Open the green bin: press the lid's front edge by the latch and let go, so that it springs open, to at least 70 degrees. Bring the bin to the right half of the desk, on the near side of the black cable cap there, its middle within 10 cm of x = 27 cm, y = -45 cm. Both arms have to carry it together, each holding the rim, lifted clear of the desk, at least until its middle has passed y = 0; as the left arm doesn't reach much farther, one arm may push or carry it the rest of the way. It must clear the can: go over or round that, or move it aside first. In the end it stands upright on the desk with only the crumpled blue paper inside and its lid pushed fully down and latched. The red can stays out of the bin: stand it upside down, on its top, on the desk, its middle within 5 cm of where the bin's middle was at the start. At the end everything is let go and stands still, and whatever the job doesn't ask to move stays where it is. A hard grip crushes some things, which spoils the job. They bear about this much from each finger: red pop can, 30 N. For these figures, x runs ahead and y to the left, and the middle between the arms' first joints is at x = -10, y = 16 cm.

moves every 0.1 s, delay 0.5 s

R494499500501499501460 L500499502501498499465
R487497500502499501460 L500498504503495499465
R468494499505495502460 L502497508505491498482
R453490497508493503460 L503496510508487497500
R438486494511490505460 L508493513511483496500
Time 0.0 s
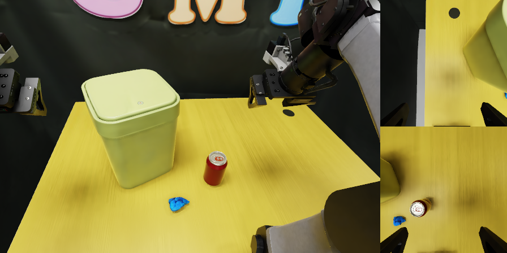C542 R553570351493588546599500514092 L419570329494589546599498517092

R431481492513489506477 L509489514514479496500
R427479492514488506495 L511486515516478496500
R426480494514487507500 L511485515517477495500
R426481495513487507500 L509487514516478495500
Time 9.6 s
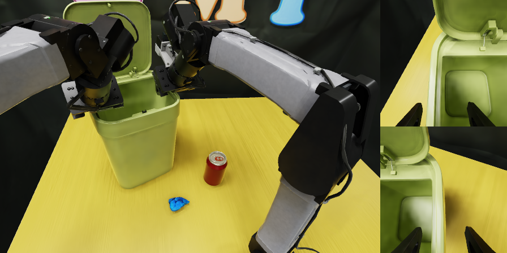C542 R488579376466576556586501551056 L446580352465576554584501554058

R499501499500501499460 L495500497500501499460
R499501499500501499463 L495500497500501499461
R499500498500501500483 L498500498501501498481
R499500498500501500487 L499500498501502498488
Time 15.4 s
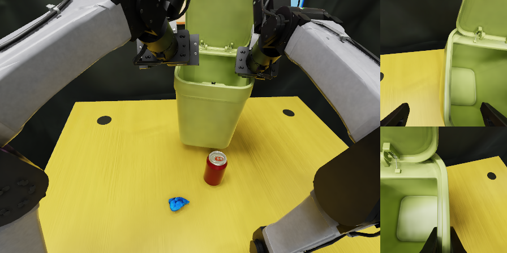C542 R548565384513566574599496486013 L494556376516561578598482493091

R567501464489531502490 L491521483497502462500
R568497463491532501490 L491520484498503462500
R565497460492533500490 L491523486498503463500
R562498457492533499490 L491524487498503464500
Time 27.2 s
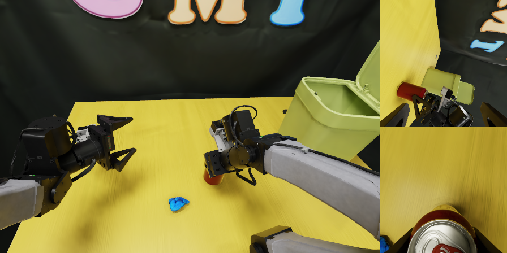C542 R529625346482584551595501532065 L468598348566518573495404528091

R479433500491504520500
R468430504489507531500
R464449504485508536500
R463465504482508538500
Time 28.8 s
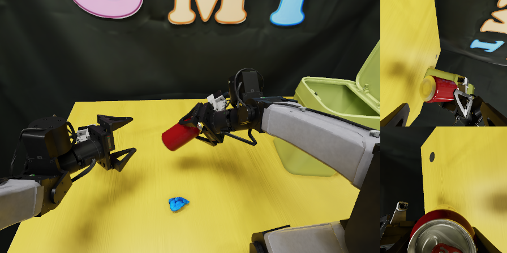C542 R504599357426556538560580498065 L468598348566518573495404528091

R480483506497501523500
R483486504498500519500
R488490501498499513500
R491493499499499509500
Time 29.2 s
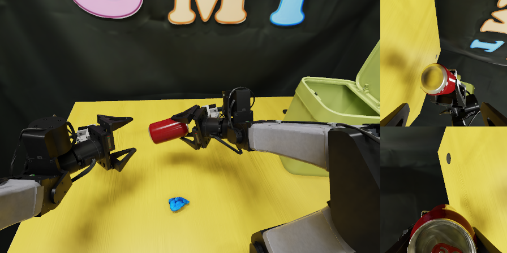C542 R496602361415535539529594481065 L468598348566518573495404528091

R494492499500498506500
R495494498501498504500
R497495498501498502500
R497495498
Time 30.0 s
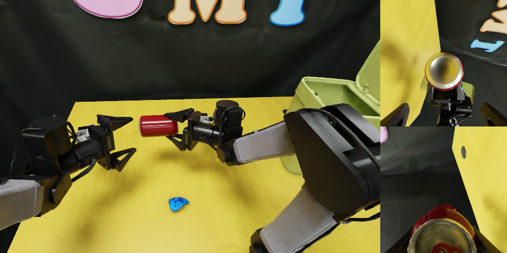C542 R489602363410517541505596472065 L468598348566518573495404528091

R499497499
R499498500
hold
hold
hold
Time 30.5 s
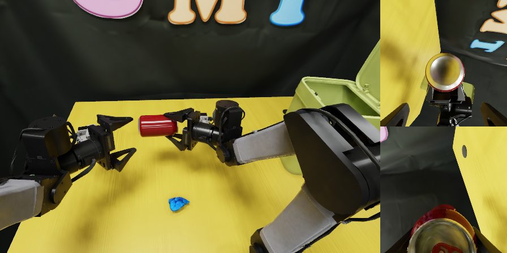C542 R489602363410516540505596472065 L468598348566518573495404528091

hold
L505499512502498500495
L509498524504496500495
L521503537503497500495
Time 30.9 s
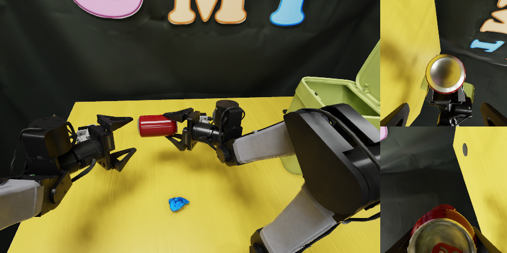C542 R489601363409516539505596472065 L468598348566518573495404528091

L532508544501498499495
L530509536500499499495
L524508526500499499495
L511504514501498499495
L506503508500498500495
L503504505500498500495
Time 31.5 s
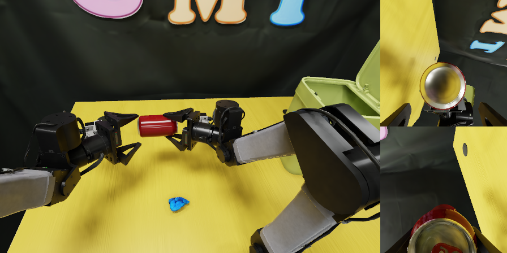C542 R489601363409516539505596472065 L472599354566518573495404527085

L503504504499498500495
L504505503499499500495
L504505502499499500495
L503505502499500500495
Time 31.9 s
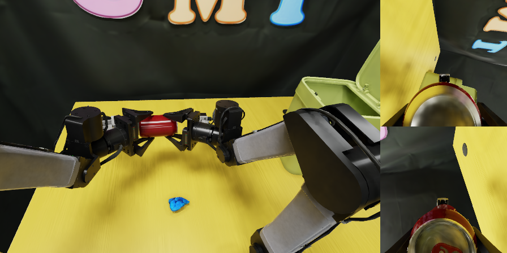C542 R489601363409516539505596472065 L479601362567517573495404527079

L501503502499499500495
L500502501499499500495
L500501500500500500495
L500502499499500500495
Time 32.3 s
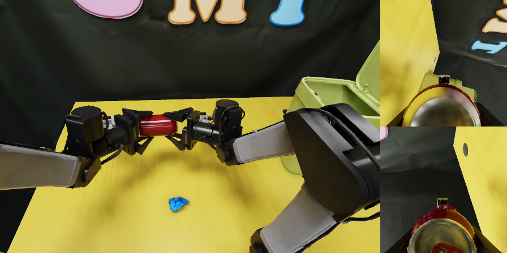C542 R489601363409515539505596473065 L479601362566517573495404527072

L500502499499500500495
L500502499499500500495
L500502499499500500508
hold
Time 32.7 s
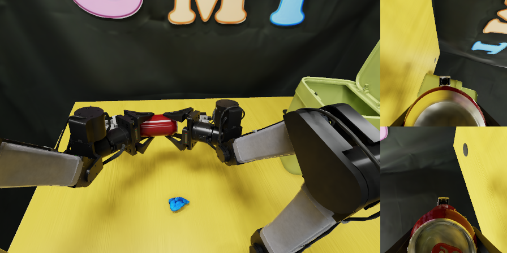C542 R489601363409515539505596472065 L480602363565518574495404527066

hold
hold
hold
hold
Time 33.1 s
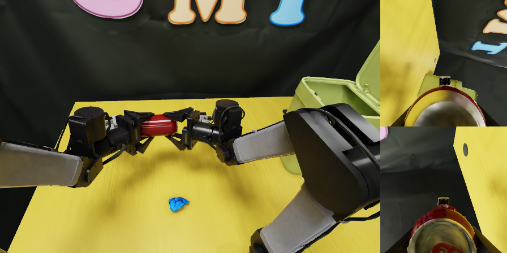C542 R489601363409515539505596473065 L480602363565518574495404527065

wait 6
R500500499500500500527
R500500499499500500527
R504500495499499500515
R508501492499498500500
R520501483498496500500 L500501499
R530501474498494499500 L500503499500501501500
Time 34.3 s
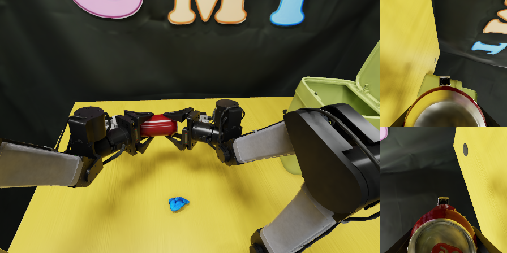C542 R489601363409515539505596473065 L480602363565518574495404527065

R550503461500492497500 L500506498500502505500
R559507451501489496500 L499510496499504509500
R555513450504486495500 L497510495500508518500
R543517450506484494500 L495507495503511525500
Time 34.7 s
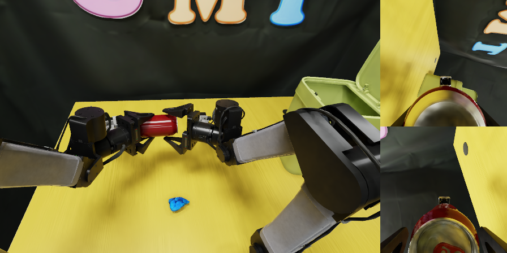C542 R488601362409515538505596472091 L480602363565518574495404528065

R525521454505483495500 L495495496507515531500
R516514461506484496500 L491488496510517534500
R509507466508485497500 L489487495510518536500
R507507469507487498500 L488491493509518537500
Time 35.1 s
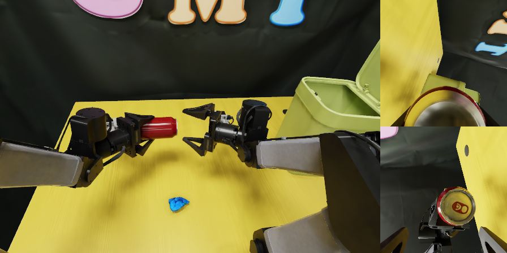C542 R503596358409514538506597478091 L480604362565521573497405530065

R505509470506487498500 L487494493508518537500
R504507470505488498500 L484494495508516538500
R503504472507487498500 L483494497509516538500
R502503471508487498500 L483494498509515539500
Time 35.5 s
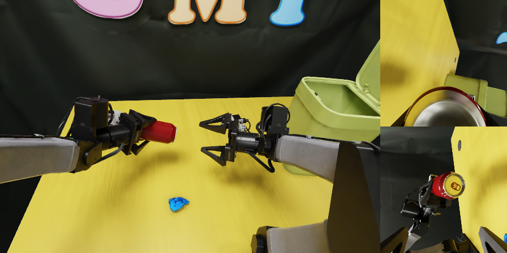C542 R516599349406519529517598492091 L479606363563539567529408527065

R502506471510485496500 L483498498509515539500
R503509471512483494500 L484501499508515539500
R503513471515479491500 L486506501508515539500
R502515470518477489500 L486508503508515539500
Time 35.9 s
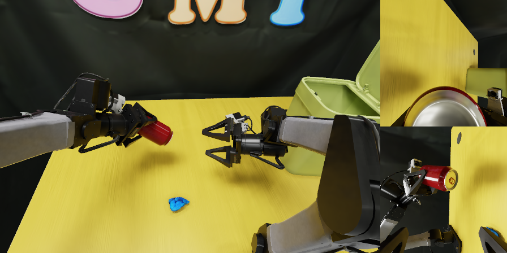C542 R518601346405523522524597505091 L477603362559553561557419515065

R499516469518476488500 L487514507509514539500
R498517469518475487500 L488517510511513538500
R495518470517474487500 L491534511510512532500
R494518471517475487500 L492550510509510527500
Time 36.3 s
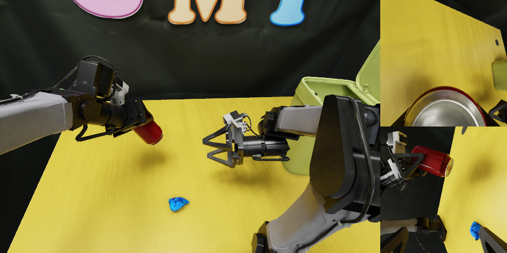C542 R519604342404527510529592528091 L473601363544567560585447497065

R494518472517475486500 L494554505505507518500
R494518474519476486500 L497546503502505510500
R494517474521476485500 L499524506504503504500
R495518474521476485500 L501512508505502502500
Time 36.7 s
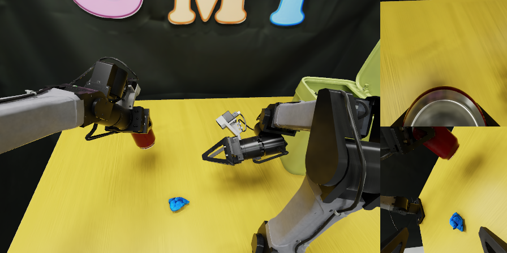C542 R519609338408538500533578554091 L471605364529574560596476483065

R495521472520476485500 L501509506504502502500
R496524473519477484500 L500509504503502502500
R496524473519477484500 L500507502502502502500
R496523474519478484500 L500505501
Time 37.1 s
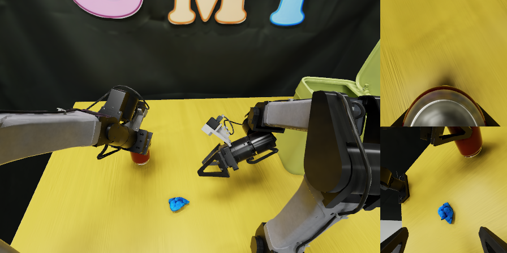C542 R516615334418555487524555580091 L469624362518579558597496475065

R498522475517480485500 L500504502
R500521476515482486500 L500504502
R502519478511485488500 L500504501
R504517478509488490500 L500504501
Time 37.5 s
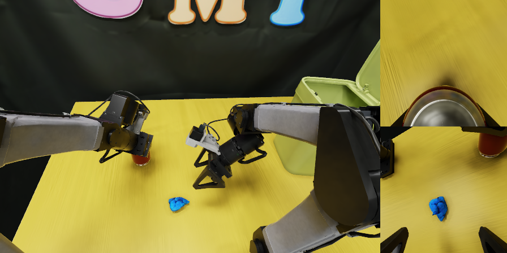C542 R511620330431571485508528596091 L469626363518578560597497475065

R506515479504491492500 L500504501
R507512479501494494500 L500502501
R508510483498496495500
R509509483496498496500
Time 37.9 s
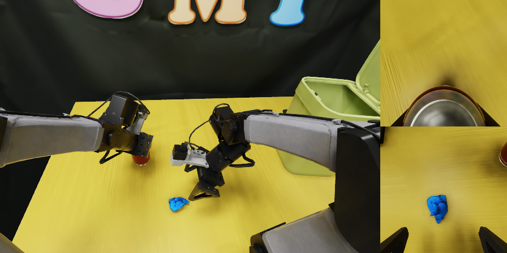C542 R507624325443581489488505599091 L469626363518578560597497475065

R510509483495499496500
R510509483495499496500 L499502499
R510509483495499496500 L500501499
R510508482495499496500
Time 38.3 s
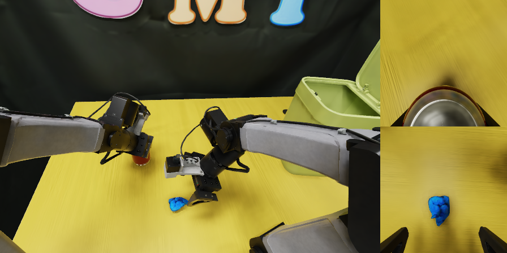C542 R506626323448585491480497598091 L469627364518577561596499474065

R508506485495499497500
R506504489496499498500
R505503491496500498500
R504502493497500499500
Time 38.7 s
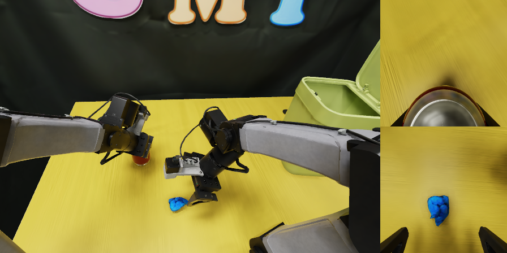C542 R506627323449585492479496598091 L469627364518577561596499473065

R502501496
hold
hold
hold
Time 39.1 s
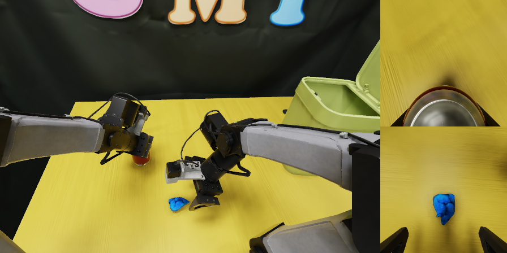C542 R507628321450586491478498598091 L469627364518577561596499473065

hold
hold
hold
hold
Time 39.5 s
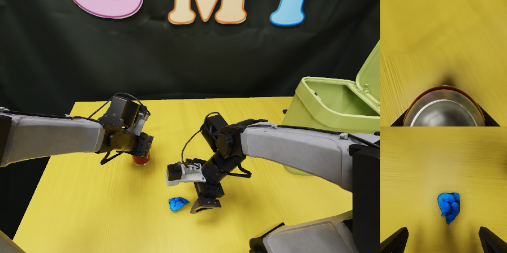C542 R508628319451586488478501597091 L469627364518577561596499473065

hold
R494504505502499501495 L499502498499500500527
R489508511504498502495 L499502497498500500527
R481521514504497502491 L498498492497500500515
R474533515503496502491 L496493487497500500500
R476535509502497501491 L493479476497500500500
R480530507502499501491 L491464467498500500500
R485519506502501502491 L491446466
R489513506501502501491 L492440469
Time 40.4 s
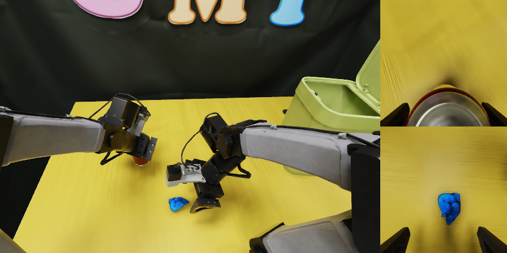C542 R507630319451586488477500597086 L469628363517578560596499473091

R493508505501502500491 L494446477502500499500
R495506504501501500491 L497448486503500499500
R496505504500501500491 L499456494505500498500
R497505503500502500491 L500462498506500498500
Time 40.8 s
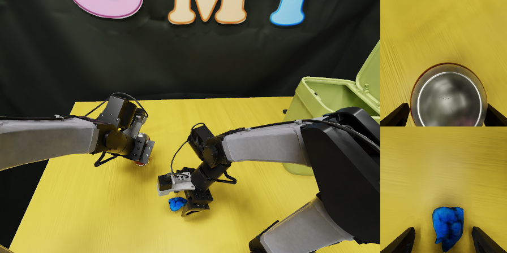C542 R502639319452587484471502596074 L467627358516582556596499473091

R497505503500502500491 L500471500505500498500
R497504504500502500491 L500475501505500498500
R497504503500501500491 L501476502506500498500
R498502502500501500491 L501477503506500498500
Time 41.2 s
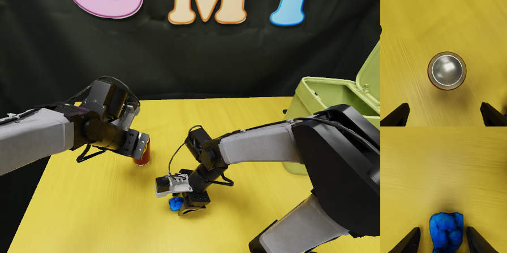C542 R501641319452586484471501596059 L465611350516581557596499474091

R498500502501500500491 L501476503507500498500
R499500501501500500491 L501476504507500498500
R500500501500500499491 L501478504506500498500
R501500501500500499491 L501486503504500498500
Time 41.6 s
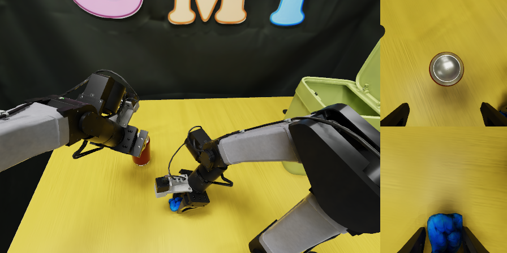C542 R501642319452586485472501596047 L465608349516581556596499474091

R501500501500500499491 L500495501
R500499501501500500495
R500499502501500500495 L500502499
R500499501501500500495 L500502499
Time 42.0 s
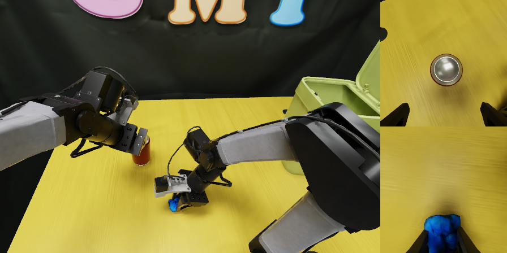C542 R500642319452586485472501596033 L465605349517579558596499474091

R500499501500500500506 L500502499
L500502500
L500502500
hold
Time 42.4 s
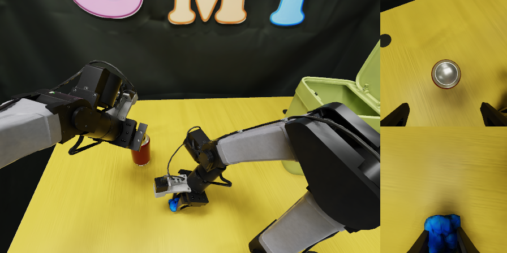C542 R500643319452586485472501596032 L465602350517578561596499473091

hold
hold
hold
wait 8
R503494494498500498500
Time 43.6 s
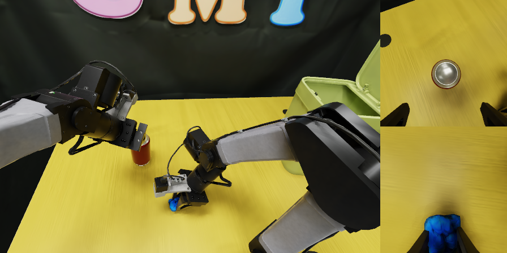C542 R500642320452586485472501596032 L465602350517578561596499473091

R507487490495500496500
R512467489494502495500
R517450489495503495500
R527434495498509495500
R538429499499514493500
R550433503499520491500
R556438504499524491500
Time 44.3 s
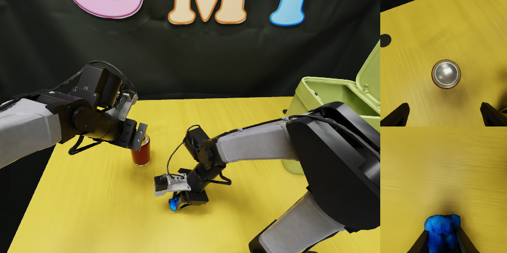C542 R500641319453587484472503596032 L465602350517578561596499473091

R562446507499527491500
R564450508500529491500
R566453511501530492500
R566455512502531492500
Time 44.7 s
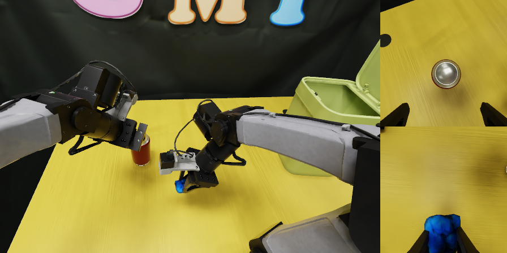C542 R504622323452587490478499598032 L465602350517578561596499473091

R568457514503532493500
R568459516503532493500
R569463519503533493500
R569466521502533494500
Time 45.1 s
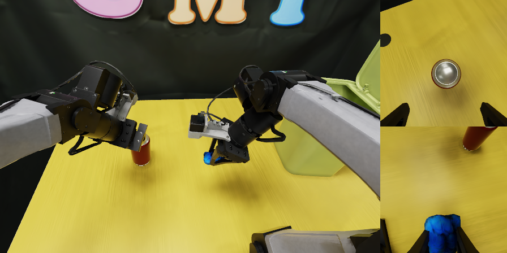C542 R521601331456589509507493600032 L465602350517578560596499473091

R571469522502535494500
R573469522503536494500
R574471522503537494500
R576472523503537495500
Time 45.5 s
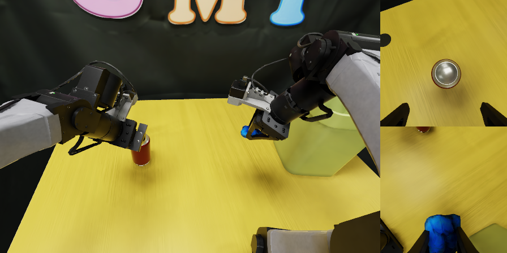C542 R543584340469590531541483590031 L465602350517578560596499473091

R580476525504538494500
R582480525504539494500
R584488526505539493500
R587493527506539492500
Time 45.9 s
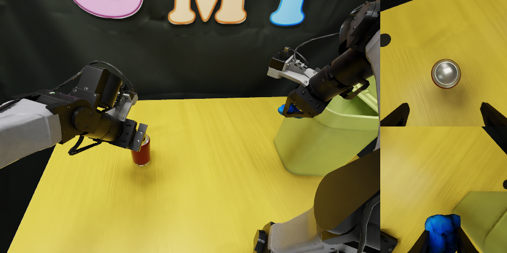C542 R566572349488589544569475568031 L465602350517578560596499473091

R582501526506536492500
R577504526507533491500
R564505521506527492500
R554502518506523492500
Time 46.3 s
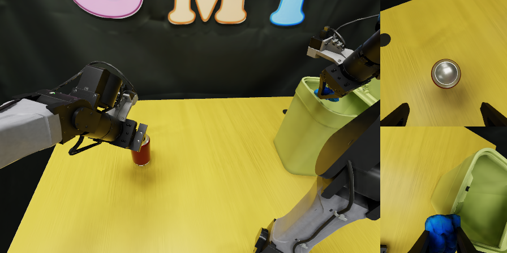C542 R591563358510587549587468538031 L465603350517578560596499473091

R541498514506517493500
R531497510505512494500
R522495507505509494500
R517494505504507495500
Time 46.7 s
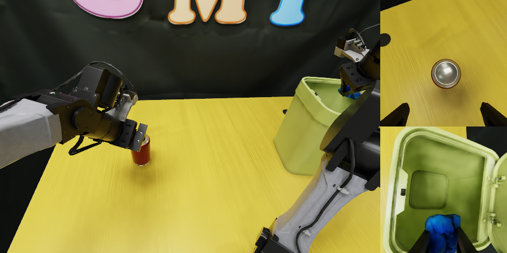C542 R616566367531585542593464505031 L465603350517578560596499473091

R514494504504505495500
R513495504503504496500
R513495504503504496500
R512495504503504496500
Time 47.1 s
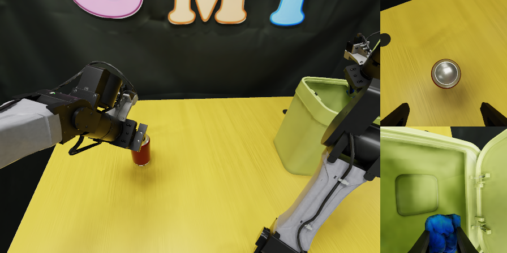C542 R624568370538584539592462493031 L465603350517578560596499473091

R511496503503504496500
R508497502502503497500
R505499501
R501502500
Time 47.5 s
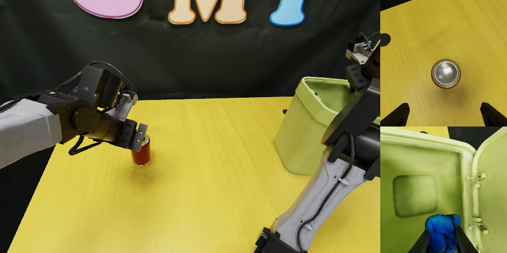C542 R626568370539583539592461491031 L465603350517578560596499473091

R500503500
R499503500499500501506
R498503499
R498503499
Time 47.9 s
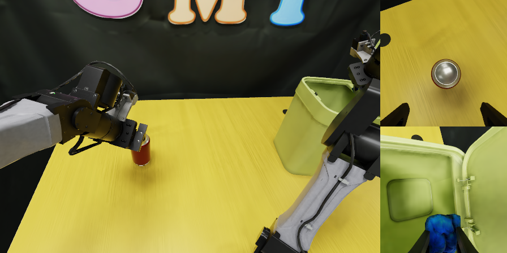C542 R629566371544581540590458487031 L465603350517578560596499473091

R498503499
R498503499
R498503499
R498503499
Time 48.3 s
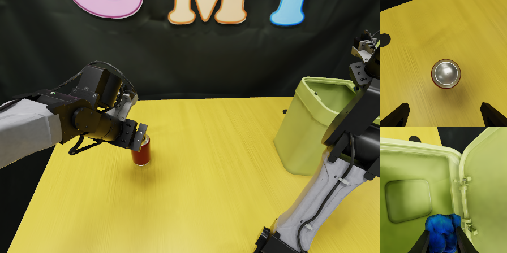C542 R629566371545580540589457486030 L465602350517578560596499473091

R498503499
R498503499
R498503499
R498503499
R499502500
R499501500
hold
R499498500
R500497500
R500497500
R500502497498501499500
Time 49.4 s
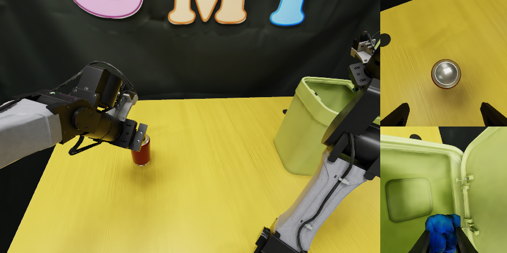C542 R629567371544581539590458486030 L465602350517578560596499473091

R500507493494503499500
R499521489487505500500
R498533486481507501500
R494552489476505505500
R491565490473504509500
R490572489474503512500
R489572488476502513500
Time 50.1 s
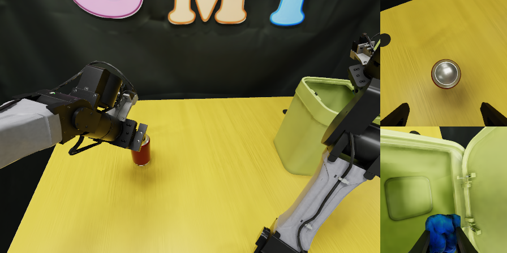C542 R629568370545582536589457486030 L465602350517578560596499473091

R487570489481501515500
R485568491485500517500
R482568495489500519500
R481568498493500520500
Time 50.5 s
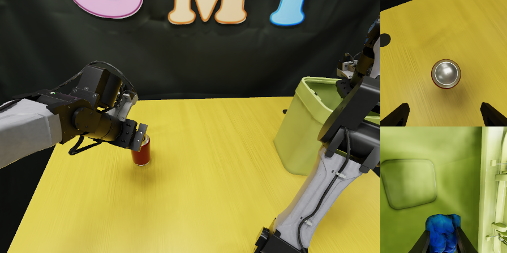C542 R628583368541590516591460491030 L465603350517578560596499473091

R481564501496501519500
R482559502497501518500
R485548502498502515500
R486540500498502512500
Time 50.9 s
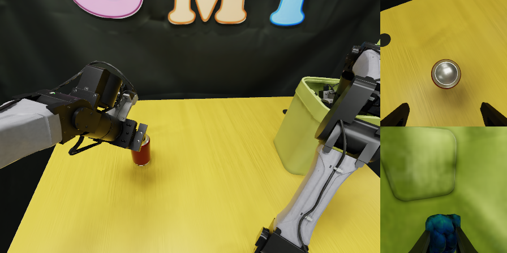C542 R625605365526596496596474497030 L465603350517578560596499473091

R487529498499501509500
R489521497499501508500
R492513498499501506500
R494509499499501505500
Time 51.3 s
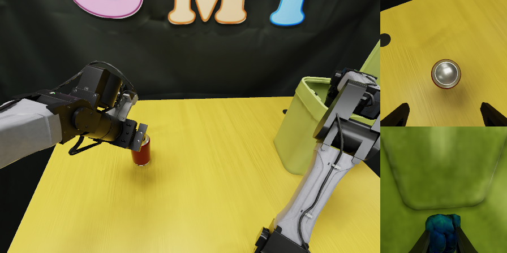C542 R619625365509599489600491498030 L465603350517578560596499473091

R495507498499501504500
R495506498499500504500
R495505498499500504500
R495505498499500504500
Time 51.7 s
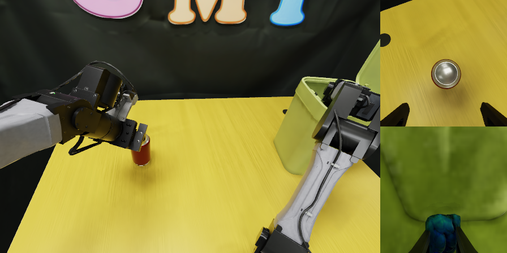C542 R617632364503599487600497498030 L465603350517578560596499473091

R496504497499500503500
R497503497
R498501497
R498501497
